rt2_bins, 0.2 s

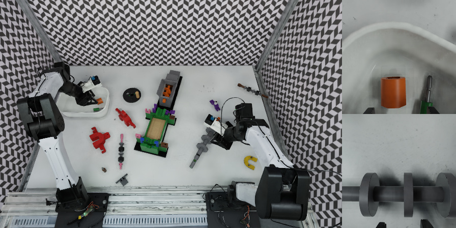R 242 -240 84, 24 45 -86, 85 -52 -3, 28. L 472 333 60, 21 -47 -86, -89 -45 2, 45. Camera -119 -39 880, 52 -1 -85, -1 -100 1

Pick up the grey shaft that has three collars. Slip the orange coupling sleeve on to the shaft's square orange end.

0 129 131 120 129 128 128 187 129 125 120 128 128 129 144
